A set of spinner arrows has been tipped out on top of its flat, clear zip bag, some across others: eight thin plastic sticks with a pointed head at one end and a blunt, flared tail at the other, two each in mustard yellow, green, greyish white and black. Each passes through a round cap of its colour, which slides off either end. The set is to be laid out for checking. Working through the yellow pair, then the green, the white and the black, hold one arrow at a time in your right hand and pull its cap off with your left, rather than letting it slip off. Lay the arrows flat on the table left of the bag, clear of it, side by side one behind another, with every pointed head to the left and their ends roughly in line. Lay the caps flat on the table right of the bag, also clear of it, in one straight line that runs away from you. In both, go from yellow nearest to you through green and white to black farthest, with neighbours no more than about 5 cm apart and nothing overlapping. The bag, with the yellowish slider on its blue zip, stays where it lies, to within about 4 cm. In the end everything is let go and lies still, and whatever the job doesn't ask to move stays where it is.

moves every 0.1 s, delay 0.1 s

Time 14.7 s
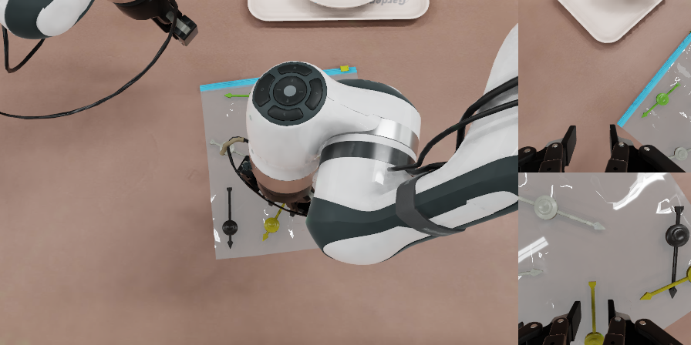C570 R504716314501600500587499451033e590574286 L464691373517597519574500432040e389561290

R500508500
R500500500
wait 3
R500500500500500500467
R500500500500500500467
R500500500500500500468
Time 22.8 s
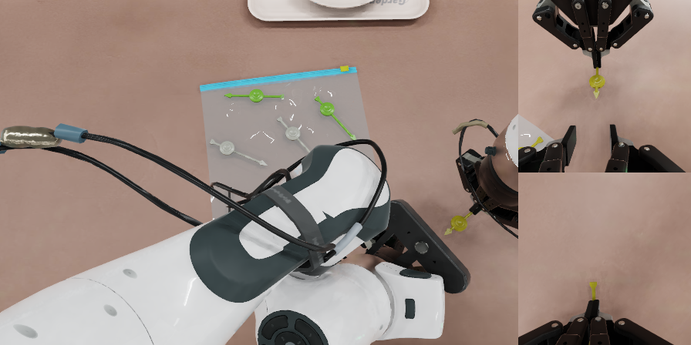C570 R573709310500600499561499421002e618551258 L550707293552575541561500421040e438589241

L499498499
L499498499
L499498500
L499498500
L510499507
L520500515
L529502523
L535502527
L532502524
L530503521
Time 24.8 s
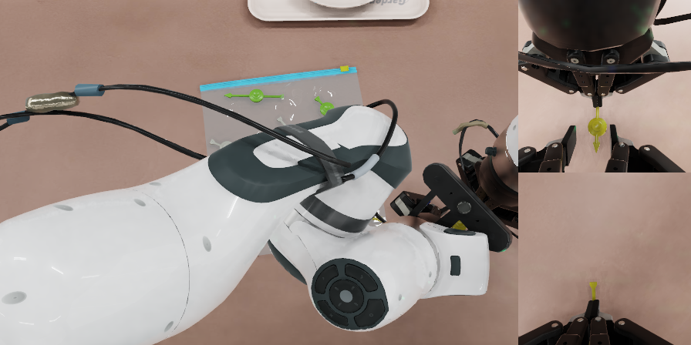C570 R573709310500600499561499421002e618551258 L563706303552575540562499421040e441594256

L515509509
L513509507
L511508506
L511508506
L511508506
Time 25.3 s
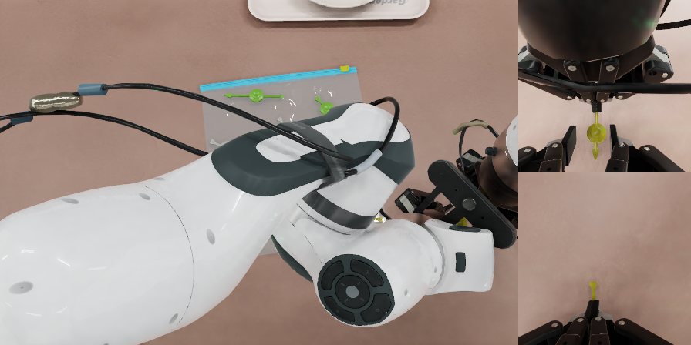C570 R573709310500600499561499421002e618551258 L565707304552575540562499421040e442595258

L511507505
L510504504
L507500502
L504497501
L501496499
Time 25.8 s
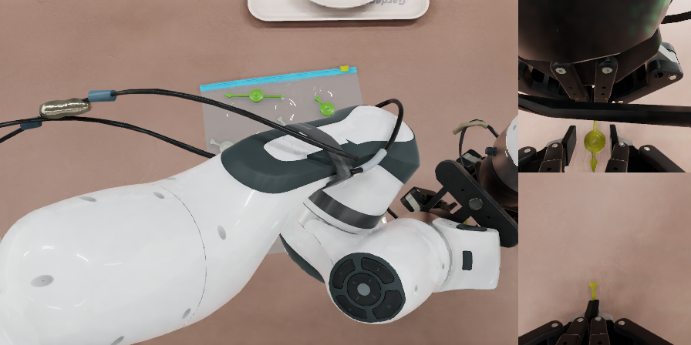C570 R573709310500600499561499421002e618551258 L567710306552575540561500421040e443599259

L499496499
L498498499
L497499499
L497499499
L497499499
L497499499
L497499499
L497499499
L497499499
L497499499
L497499499
L497499499
L497499499
L497499499
L498499499
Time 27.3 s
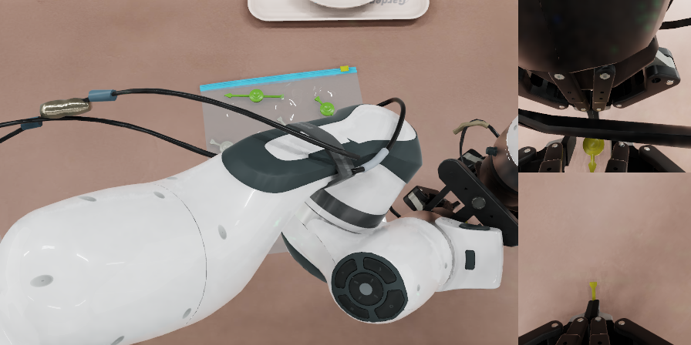C570 R573709310500600500561500421002e618551258 L568709306552575540561500421040e443598259

hold
hold
hold
hold
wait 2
L500500500500500500461
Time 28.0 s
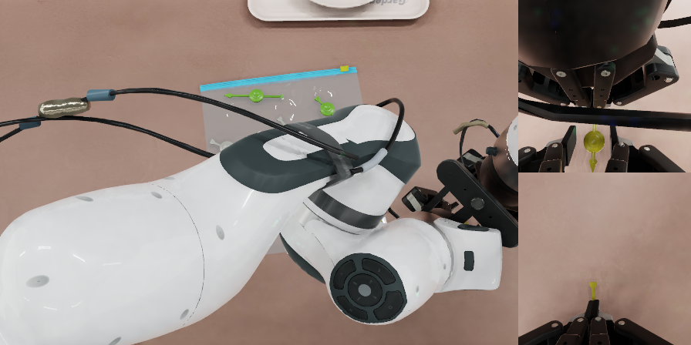C570 R573709310500600500561500421002e618551258 L567709305552575540561500421040e443598259

L500500500500500500460
L500500500500500500461
L500500500500500500475
L500500500500500500481
L500500500500500500481
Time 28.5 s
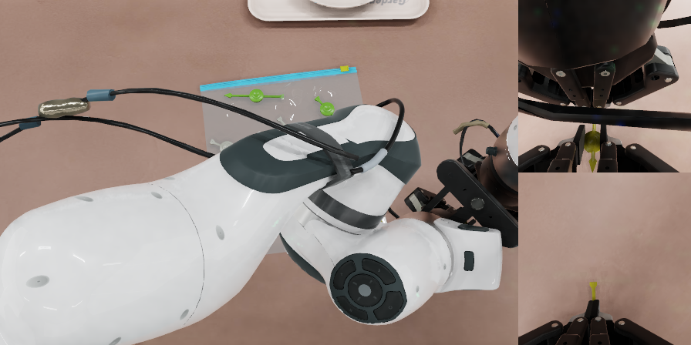C570 R573709310500600500561500421002e618551258 L567709305552575540561500421020e442597258

L500500500500500500481
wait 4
L497498497
L493496494
L488495489
L483494485
L479494483
L477494481
L477496483499497498490
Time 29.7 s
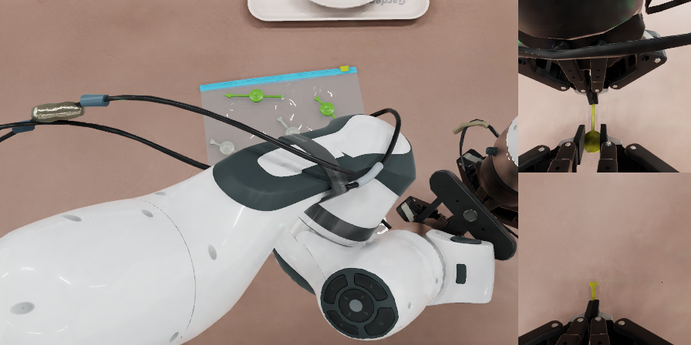C570 R573709310500600500561500421002e618551258 L562708301551576541561502421020e441594254

L479498484499495498490
L484503489499488498490
L488507494499482498490
L492511499500482498490
L497511501500484498490
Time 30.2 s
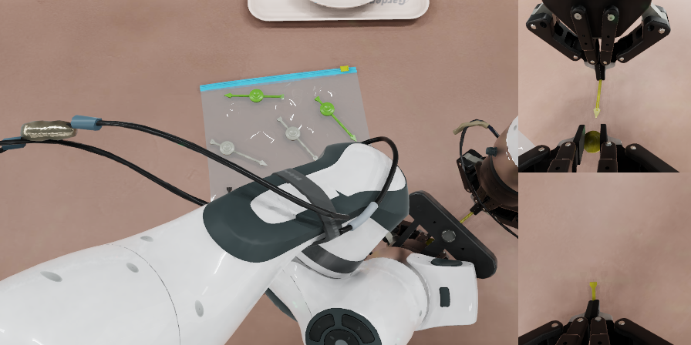C570 R573709310500600500561500421002e618551258 L555709297544576547571502430020e440591247

L501511502500488498490
L503512504500492497490
L506514503500495497490
L508515503500497497490
L509514503501498497490
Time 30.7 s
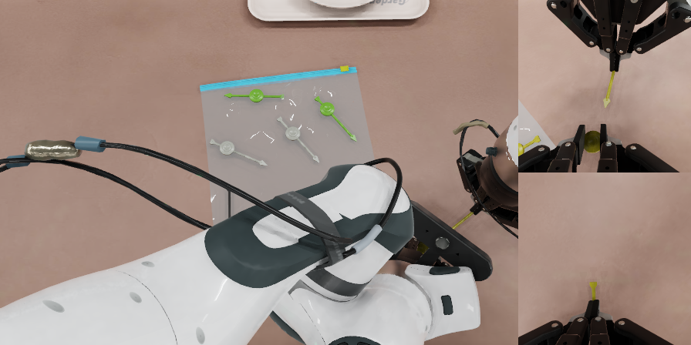C570 R573709310500600500561500421002e618551258 L553712297539577550577502437020e440592244

L511513502501499497490
L512510502501499496490
L514507502501499496490
L515505502501499496490
L515504502501499496490
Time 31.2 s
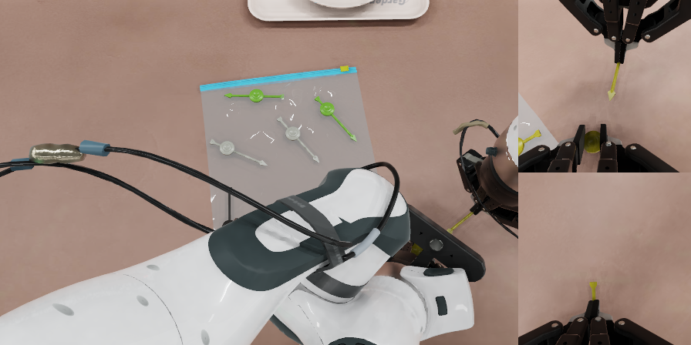C570 R573709310500600500561500421002e618551258 L552714297538577551578503437020e441593244

L515504502501499496490
L515504502501499496490
L513504502501500496490
L510503502
L507502501
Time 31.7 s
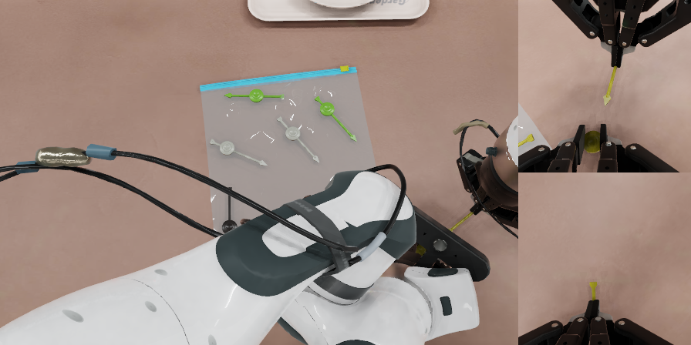C570 R573709310500600500561500421002e618551258 L555715297540576552579501438020e442595244

L503500500
hold
L499497500
L498498500
L497498500
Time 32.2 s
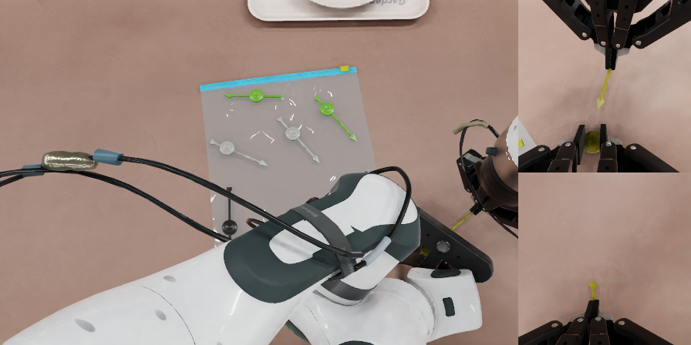C570 R573709310500600500561500421002e618551258 L556716297541575551578500438020e443597243

L497499500
L497499500
L497499500
L497499500
L497499500
L497499500
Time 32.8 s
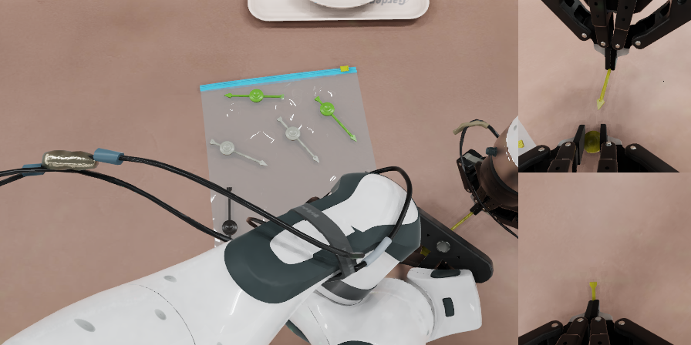C570 R573709310500600500561500421002e618551258 L556716297541575552578500437020e442597243

L497499500
L497499499
L497499499
L497499499
L498499499
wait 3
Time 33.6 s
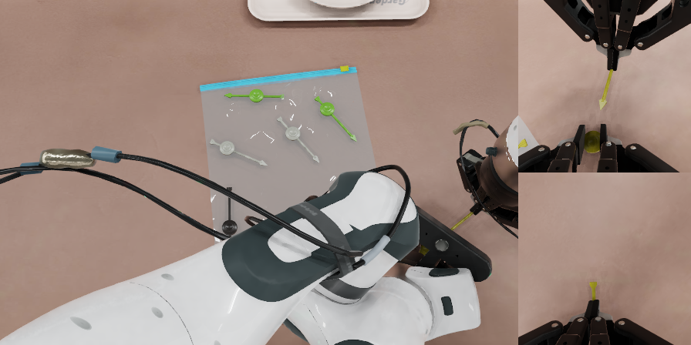C570 R573709310500600500561500421002e618551258 L555715298541575552578500438020e442596243

hold
hold
L500501499500500501520
L500501499500500501520
L500500500500500501520
L500500501500500501513
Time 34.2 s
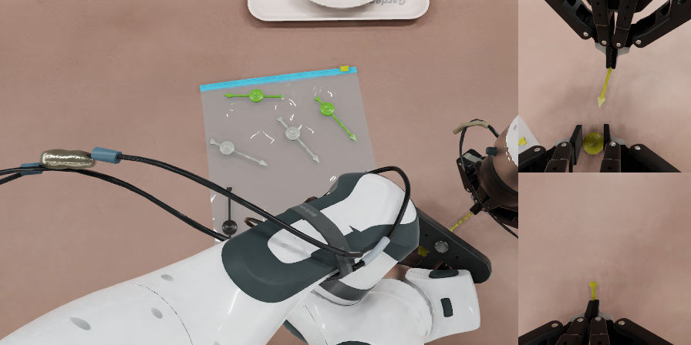C570 R573709310500600500561500421002e618551258 L555716297541575551578500438038e442596243

L500500502
L500499503
L500499503
hold
hold
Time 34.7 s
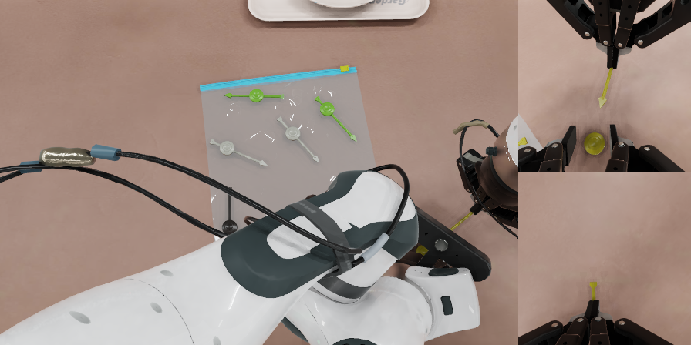C570 R573709310500600500561500421002e618551258 L555715297541576551578500438040e442596244

hold
hold
hold
L501488500
L501475500
L489467497499500500500
